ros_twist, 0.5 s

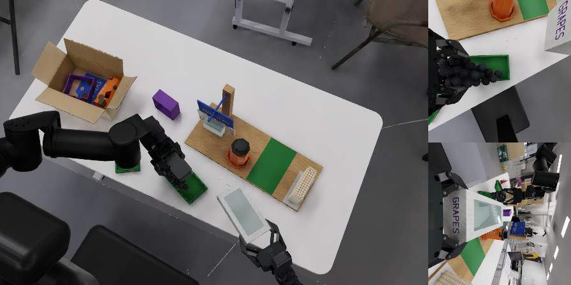R 355 -350 117, 47 84 -27, 87 -49 0, 81. L 409 -37 81, -8 -19 -98, -92 38 0, 57. Camera 188 -314 1340, 27 15 -95, 49 -87 0

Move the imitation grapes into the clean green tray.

right_twist: {linear: {x: 0.000, y: 0.000, z: 0.000}, angular: {x: 0.00, y: 0.00, z: 0.00}}
right_gripper: {position: 0.041}
left_twist: {linear: {x: 0.000, y: -0.035, z: -0.037}, angular: {x: -0.01, y: 0.00, z: 0.10}}
left_gripper: {position: 0.050}
